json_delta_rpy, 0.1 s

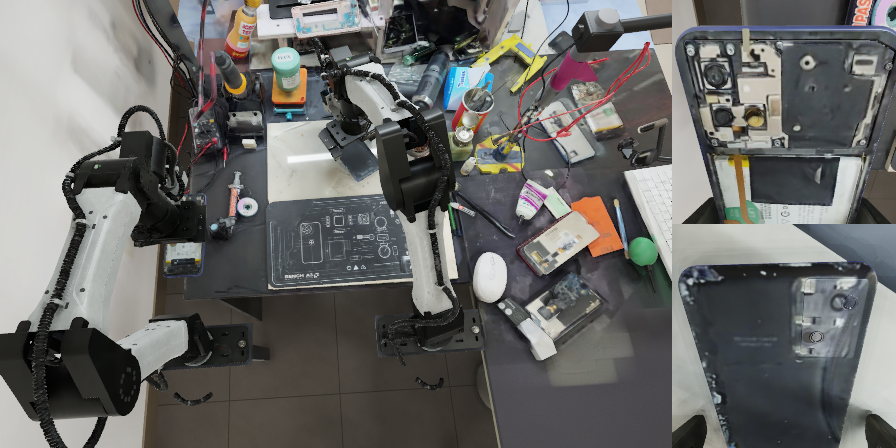R 423 -107 25, -4 0 -100, 49 -87 -2, 93. L 196 230 131, -1 -1 -100, 0 -100 1, 75. Camera -44 -47 864, 32 -1 -95, -6 -100 -1

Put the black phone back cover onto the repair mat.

{"right": {"position": {"x": 0.3, "y": -0.3, "z": -2.5}, "rotation": {"roll": -0.1, "pitch": 0.1, "yaw": -0.1}, "grip": 1.00}, "left": {"grip": 0.60}}
